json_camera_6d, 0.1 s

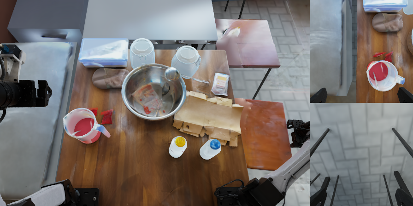R 683 174 1091, -8 42 90, -10 90 -43, 93. L -342 -29 596, -2 -8 100, 100 0 2, 95. Camera 861, 1 -41 -91
{"right": {"position": [0.683, 0.174, 1.091], "rotation": [0.992, 0.122, 0.033, -0.096, 0.900, -0.425], "gripper": 0.093}, "left": {"position": [-0.342, -0.029, 0.596], "rotation": [0.001, -0.997, -0.080, 1.000, 0.000, 0.015], "gripper": 0.095}}

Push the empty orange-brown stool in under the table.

{"right": {"position": [0.629, 0.177, 1.106], "rotation": [0.985, 0.116, 0.128, -0.049, 0.897, -0.439], "gripper": 0.094}, "left": {"position": [-0.342, -0.029, 0.596], "rotation": [0.001, -0.997, -0.080, 1.000, 0.000, 0.015], "gripper": 0.095}}
